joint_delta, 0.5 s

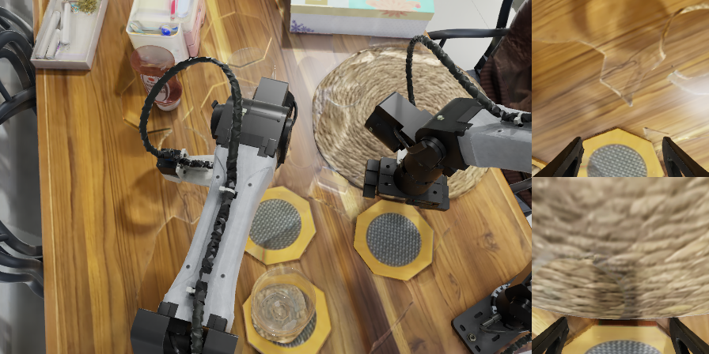R joints 11 92 50 -48 0 53, 247 -260 15, 0 0 -100, -66 -75 0, 93. L joints -45 150 151 -93 -20 -95, 381 10 79, 22 27 -94, 76 -65 -1, 72. Camera 138 71 714, 34 -20 -92, -51 -86 0

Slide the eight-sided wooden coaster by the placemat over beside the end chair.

R524483474497499549500 L500500500500500500499
